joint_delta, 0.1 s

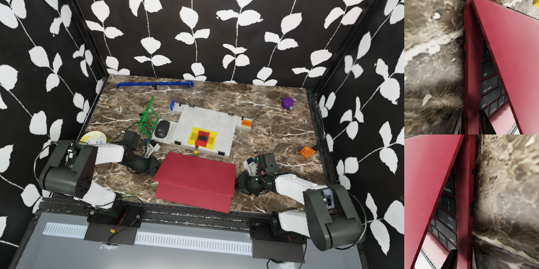R joints 17 71 15 -13 -40 31, 156 -142 19, 7 70 -71, -10 -71 -70, 16. L joints -6 84 25 -21 43 -8, 192 165 18, 5 -70 -71, -6 -72 70, 17. Camera -175 -28 909, 54 4 -84, 9 -100 2

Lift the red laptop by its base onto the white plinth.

R517513501530496517499 L481498494522506483498
